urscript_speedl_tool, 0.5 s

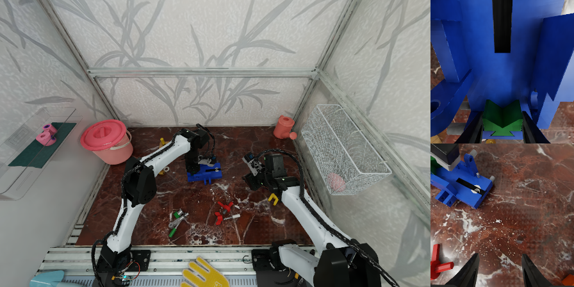R 151 670 363, -39 74 55, 81 0 58, 50. L -112 735 431, -5 100 0, 12 1 -99, 38. Camera 797, 0 77 64, 100 0 0

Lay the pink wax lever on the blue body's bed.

speedl(in_tool([0.000, 0.000, 0.000, 0.00, 0.00, 0.00]), a=5) # right
rq_move(122) # right
speedl(in_tool([0.002, -0.003, -0.005, 0.01, 0.00, 0.01]), a=5) # left
rq_move(111) # left
